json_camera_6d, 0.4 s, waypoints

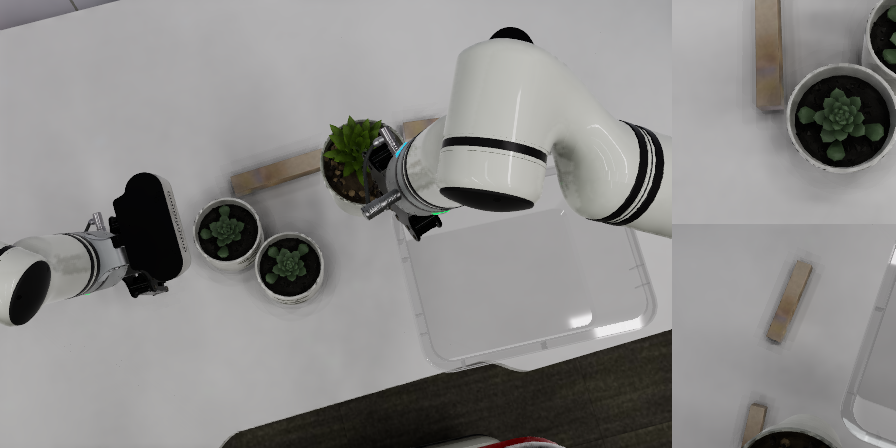R 51 -26 770, -11 6 99, 53 85 1, 6. L -208 30 937, 15 -3 99, 29 96 -1, 58. Camera 986, 0 -24 -97
{"right": {"position": [0.051, -0.026, 0.770], "rotation": [0.839, -0.530, 0.126, 0.533, 0.846, 0.005], "gripper": 0.006}, "left": {"position": [-0.208, 0.030, 0.937], "rotation": [0.945, -0.290, -0.149, 0.292, 0.956, -0.010], "gripper": 0.058}}

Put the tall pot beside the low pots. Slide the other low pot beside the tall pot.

{"right": {"position": [0.008, -0.049, 0.749], "rotation": [0.901, -0.421, 0.103, 0.424, 0.906, -0.003], "gripper": 0.000}, "left": {"position": [-0.248, 0.033, 0.907], "rotation": [0.946, -0.291, -0.144, 0.293, 0.956, -0.009], "gripper": 0.056}}
